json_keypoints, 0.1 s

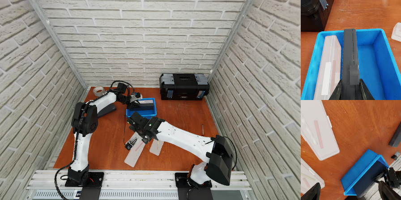R 225 6 159, 34 29 -90, 53 72 44, 86. L 469 28 92, 7 -78 -62, -100 -7 -2, 26. Camera -48 -57 800, 63 0 -78, 0 -100 1
{"right": {"points": [184.4, -29.4, 266.7, 196.4, -32.5, 136.1, 253.0, 44.1, 182.5]}, "left": {"points": [460.9, 121.8, 166.4, 445.7, 26.1, 91.9, 491.9, 29.1, 93.0]}}

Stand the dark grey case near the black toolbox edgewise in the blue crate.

{"right": {"points": [192.7, -22.4, 240.9, 180.1, -46.1, 112.4, 234.1, 42.9, 134.8]}, "left": {"points": [476.3, 124.5, 153.8, 475.6, 29.1, 80.4, 495.6, 30.6, 81.1]}}
